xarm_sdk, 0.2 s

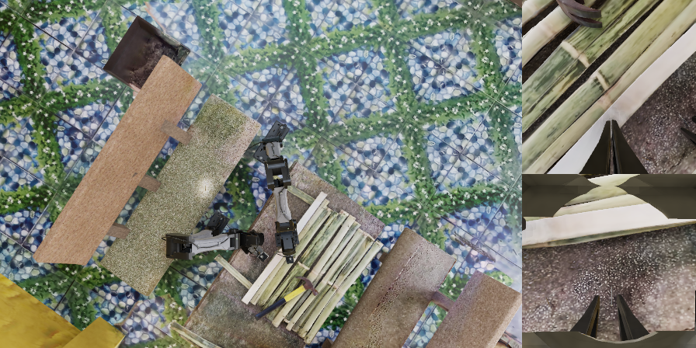R 217 -182 26, 53 -7 -85, -17 -98 -3, 26. L 327 -98 59, 34 -37 -87, -74 -67 0, 3. Camera 73 126 2012, -2 -1 -100, 83 55 -2
right.set_servo_cartesian([216.5, -181.6, 26.0, -178.0, -32.3, -11.1])
right.set_gripper_position(243)
left.set_servo_cartesian([327.4, -98.1, 58.9, -179.9, -30.1, -48.0])
left.set_gripper_position(30)

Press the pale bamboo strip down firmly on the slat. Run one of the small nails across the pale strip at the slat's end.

right.set_servo_cartesian([212.8, -186.6, 17.3, -180.4, -30.3, -10.3])
right.set_gripper_position(245)
left.set_gripper_position(27)
